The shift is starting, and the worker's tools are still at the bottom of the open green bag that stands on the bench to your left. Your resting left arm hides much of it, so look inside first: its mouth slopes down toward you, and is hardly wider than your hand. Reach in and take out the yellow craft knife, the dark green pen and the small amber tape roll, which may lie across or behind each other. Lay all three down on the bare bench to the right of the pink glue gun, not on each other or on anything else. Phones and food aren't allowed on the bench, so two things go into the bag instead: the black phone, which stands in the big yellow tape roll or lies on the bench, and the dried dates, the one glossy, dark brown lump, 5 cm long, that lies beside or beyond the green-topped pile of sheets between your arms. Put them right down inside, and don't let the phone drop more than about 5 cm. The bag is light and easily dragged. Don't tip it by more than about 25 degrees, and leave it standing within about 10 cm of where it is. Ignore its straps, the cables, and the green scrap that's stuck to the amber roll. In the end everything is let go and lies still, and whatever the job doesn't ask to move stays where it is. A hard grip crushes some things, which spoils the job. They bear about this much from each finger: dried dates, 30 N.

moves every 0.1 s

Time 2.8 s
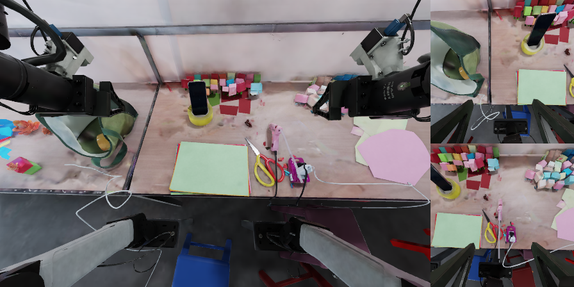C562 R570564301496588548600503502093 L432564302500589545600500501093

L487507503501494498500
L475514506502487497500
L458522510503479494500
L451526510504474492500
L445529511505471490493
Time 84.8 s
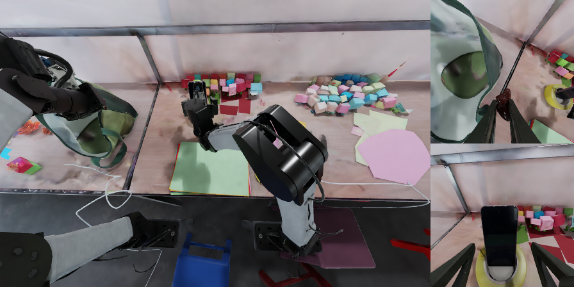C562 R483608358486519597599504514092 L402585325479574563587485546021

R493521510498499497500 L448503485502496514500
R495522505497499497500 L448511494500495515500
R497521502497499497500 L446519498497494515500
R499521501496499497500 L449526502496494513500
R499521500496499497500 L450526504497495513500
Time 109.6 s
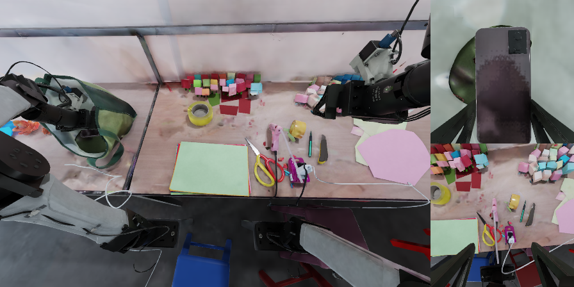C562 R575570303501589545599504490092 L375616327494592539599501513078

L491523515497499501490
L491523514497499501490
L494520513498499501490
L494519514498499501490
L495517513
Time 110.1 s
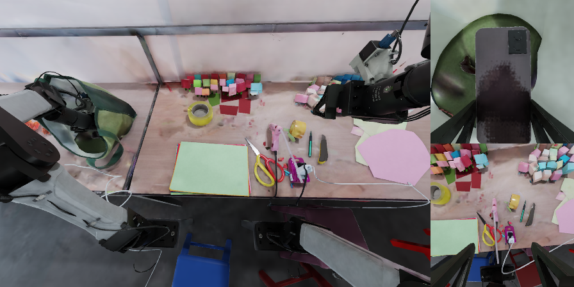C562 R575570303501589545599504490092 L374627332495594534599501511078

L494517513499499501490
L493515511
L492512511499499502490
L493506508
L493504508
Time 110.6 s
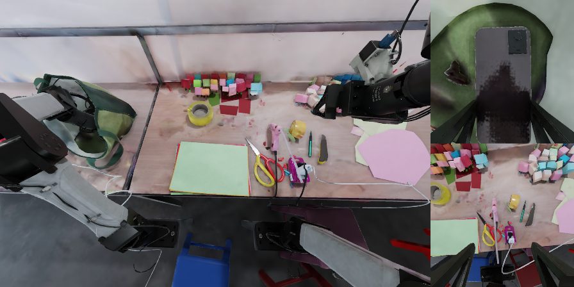C562 R575570303501589545599504490092 L374634335496595532600501510078

L492504507501498502490
L492504507501498502490
L493505505
L493505504
L493504504
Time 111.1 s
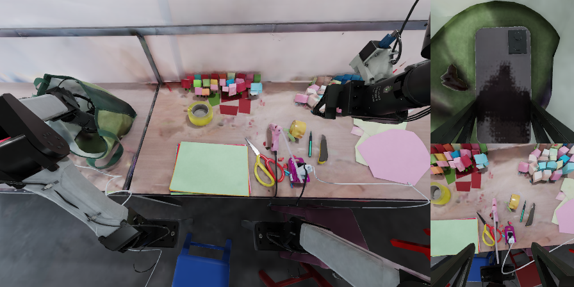C562 R575570303501589545599504490092 L373637336495594532600502510078

L494505503
L495506502
L496506501
L497506500
L497505499
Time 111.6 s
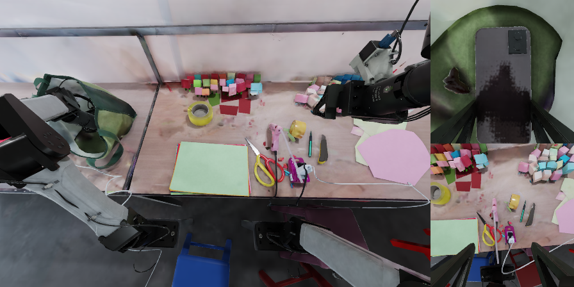C562 R575570303501589545599504490092 L373637337494594534599503510078

L497505499
L497505499
L497505499
L497505499
L497505499
L497505499
L498505498
L499505497
L499505497
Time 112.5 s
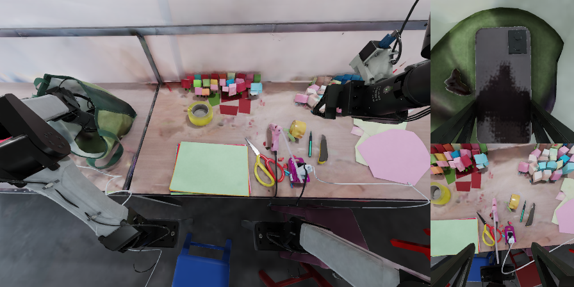C562 R575570303501589545599504490092 L372637338494594534599503511078

L500505497
L500505497
L500505496
L500505496
L500505497
L500505496
L500505496
L500505496
L500505496
L500505496
L500505496
L500504496
L500504497
L501504497499500500514
L501504497499500500508
L501504497499500500506
L502502498
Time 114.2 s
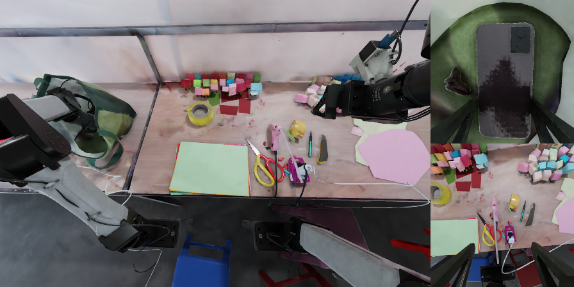C562 R575570303501589545599504490092 L371638338492594533599504512085

L502501498
L503501498
L503501498
L501489500502501500500
L498476503504501502500
L500474499503501501500
L502471494503500501500
L501464493504499501500
L500456492506498502500
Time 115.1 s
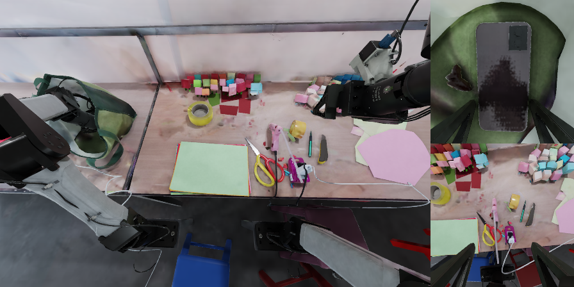C562 R575570303501589545599504490092 L372636337493594532599504512085

L499452490507497503466
L498451487507496503466
L497451484507495503479
L496451482508495503494
L497451480508495503500
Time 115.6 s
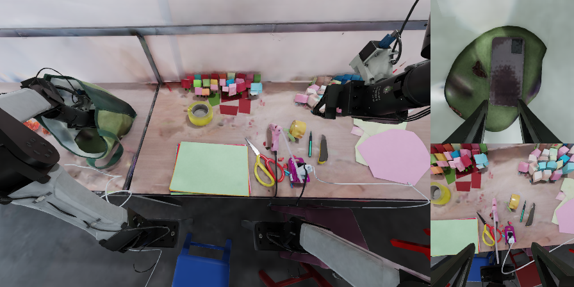C562 R575570303501589545599504490092 L372624333488592537598506516047

L498450478508495502500
L502450475509495502500
L505450473509494502500
L512450469510494501500
L516451466510494500500
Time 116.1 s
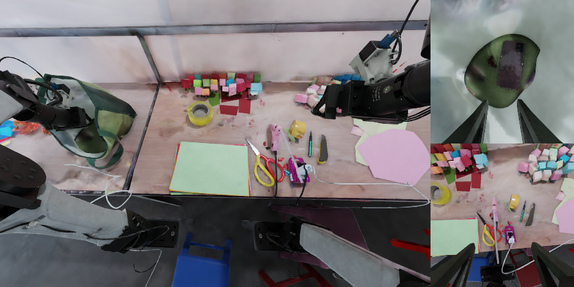C562 R575570303501589545599504490092 L372607323481588544596508526047

L523454461510494499500
L528456458510494499500
L530463459509494498500
L530468462509494498500
L526475468508495498500
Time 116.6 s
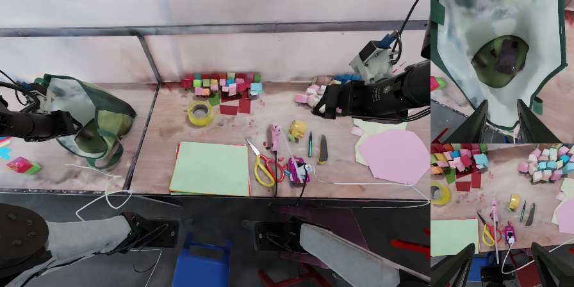C562 R575570303501589545599504490092 L381594308476584550593506535047

L528475468506492497500
L530472467505490497500
L529468471504486497500
L525466476502484498500
L518473485498484497500
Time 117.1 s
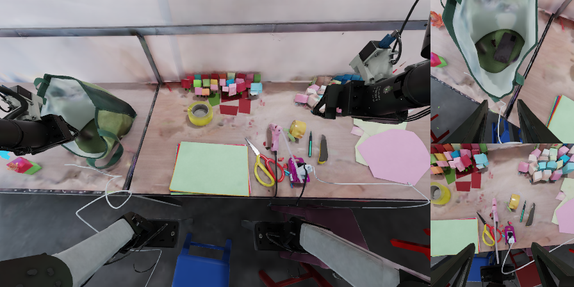C562 R575570303501590545599504490092 L393586296475585546587500549047

L511473493497485498500
L503476497499489501500
L499484498501493502500
L499490498501496502500
L500490498
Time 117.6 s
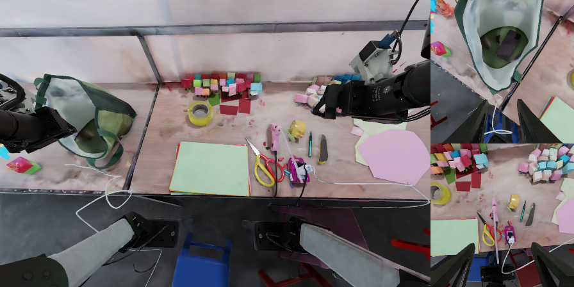C562 R575570303501590545599504490092 L394582295472587540582500558047

L501490499
L502489499
L502489499
L502489499502501502500
L502488500503501502500
L502489500503501502500
L502489500502501502500
L502489499
L502489500502501502500
L502488500503501502500
L502489500503501502500
L502489500502501502500
L502489499
L502489500502501502500
L502489500503501502500
L502489500503501502500
L502489500
L502489499
L502489499
L502489499
L502489499
L502489499
L502489499
L501489499
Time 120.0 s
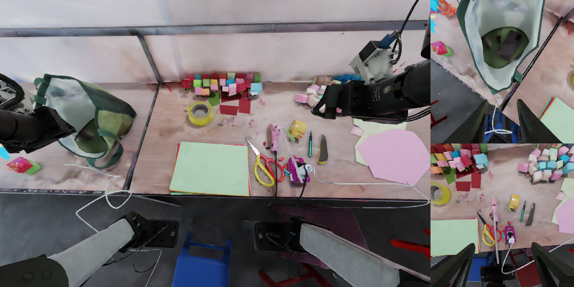C562 R575570303501590545599504490092 L394581295471587540581500559047

L501492499
L501496500
hold
hold
hold
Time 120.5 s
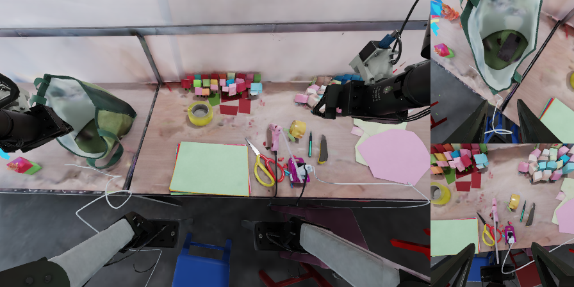C562 R575570303501590545599504490092 L394580295470586541581500559047

hold
hold
hold
hold
hold
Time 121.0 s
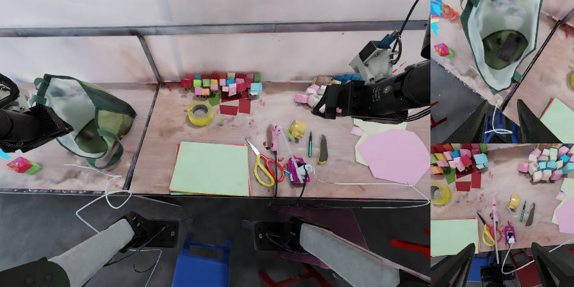C562 R575570303501590545599504490092 L394580295470586541581500559047

done
